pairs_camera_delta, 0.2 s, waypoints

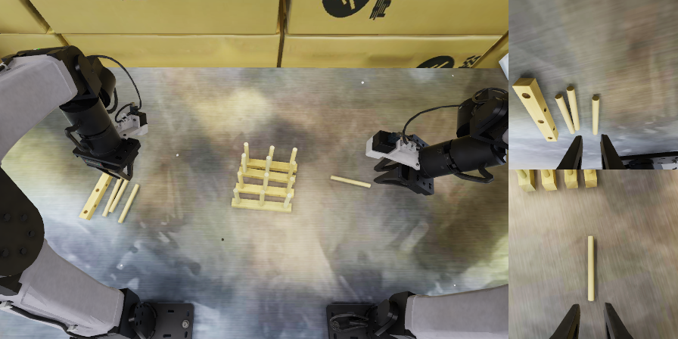R 270 10 542, -49 23 84, 25 -89 39, 25. L -283 10 548, -5 61 79, 97 23 -12, 19. Camera 572, 0 -40 -92

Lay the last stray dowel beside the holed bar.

R: position x=+0 y=+0 z=+0 rotation rx=-0.7 ry=-0.3 rz=+0.2 grip=+2 | L: position x=+2 y=-8 z=-8 rotation rx=+2.0 ry=-0.3 rz=+0.5 grip=+1
